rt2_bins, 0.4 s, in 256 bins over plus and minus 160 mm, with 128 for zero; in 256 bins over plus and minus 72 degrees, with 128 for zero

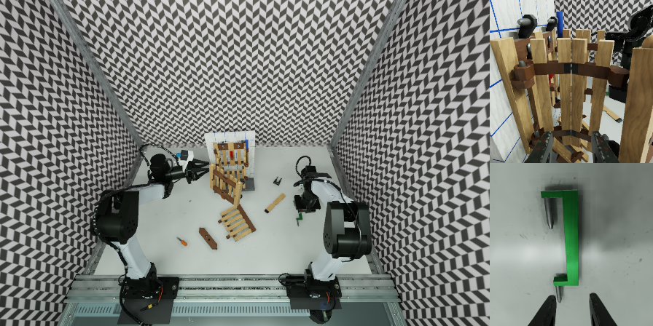R 287 -311 51, 0 0 -100, -1 -100 0, 27. L 414 110 221, 24 -97 0, -97 -24 0, 31. Camera -113 -59 887, 63 1 -77, 0 -100 -1

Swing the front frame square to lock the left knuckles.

0 129 128 129 128 128 128 178 128 128 128 128 128 128 169
